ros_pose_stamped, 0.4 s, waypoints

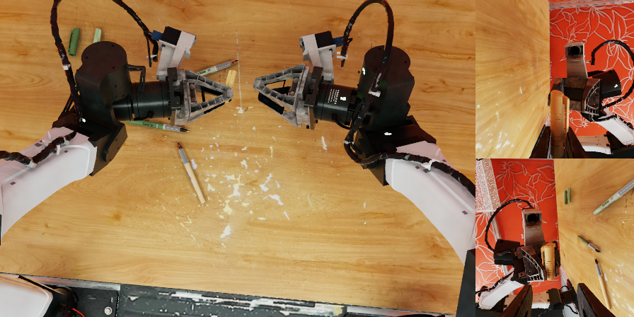R 381 -22 153, 17 96 -20, -6 -20 -98, 45. L 370 39 150, 22 -96 -18, 0 -18 98, 15. Camera 157 -4 754, 18 2 -98, 9 -100 0
right_pose: {position: {x: 0.3813, y: -0.0219, z: 0.1532}, orientation: {x: -0.772, y: 0.076, z: -0.049, w: 0.629}}
right_gripper: {position: 0.0445}
left_pose: {position: {x: 0.3696, y: 0.0389, z: 0.1500}, orientation: {x: 0.765, y: 0.071, z: 0.087, w: 0.635}}
left_gripper: {position: 0.0154}

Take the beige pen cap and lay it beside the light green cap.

right_pose: {position: {x: 0.3259, y: 0.0032, z: 0.1333}, orientation: {x: -0.873, y: -0.024, z: -0.072, w: 0.482}}
right_gripper: {position: 0.0454}
left_pose: {position: {x: 0.4043, y: 0.1288, z: 0.1284}, orientation: {x: 0.879, y: 0.046, z: 0.112, w: 0.462}}
left_gripper: {position: 0.0000}
